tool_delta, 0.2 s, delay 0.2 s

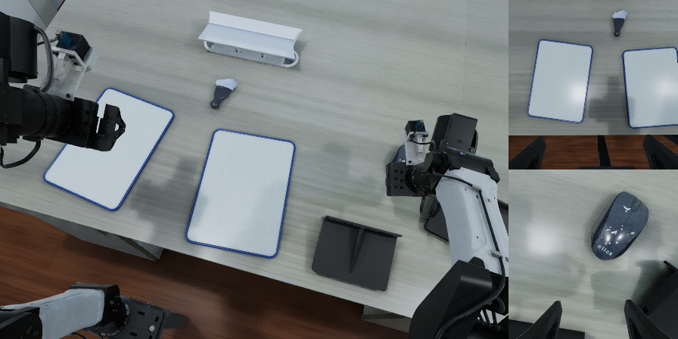R 323 723 283, 5 95 30, 100 -5 -3, 61. L -261 500 301, 11 89 45, 97 1 -26, 95. Camera 807, 0 92 40, 100 0 0

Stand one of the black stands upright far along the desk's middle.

R480487467508512456491 L500500500
